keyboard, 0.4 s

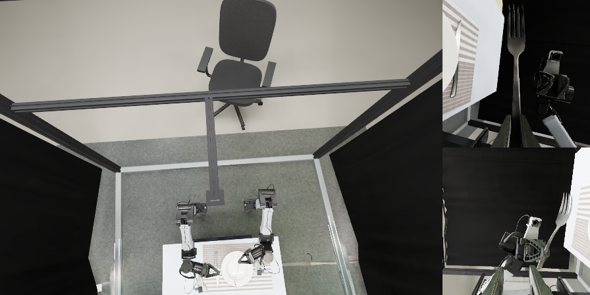R -20 1473 -237, 98 -1 -21, 0 100 -5, 29. L 111 1542 -187, -88 21 -43, -17 -98 -14, 11. Camera 1758, 0 95 32, 100 0 0

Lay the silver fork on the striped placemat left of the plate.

R> a49 s20 e8 L> d17 f19 s2 k3 q3 l10 x6
